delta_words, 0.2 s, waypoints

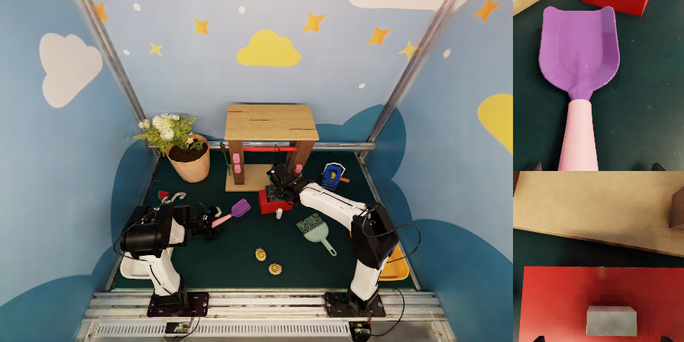R 106 754 502, -11 84 53, 98 2 18, 69. L -139 871 415, 76 47 45, 52 -2 -86, 64. Camera 884, 2 77 64, 100 -2 0

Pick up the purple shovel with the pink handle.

R right 5 down 17 away 5 tipnear 1 tipright 1 close 1 L left 3 away 12 ccw 3 tipleft 1 close 1
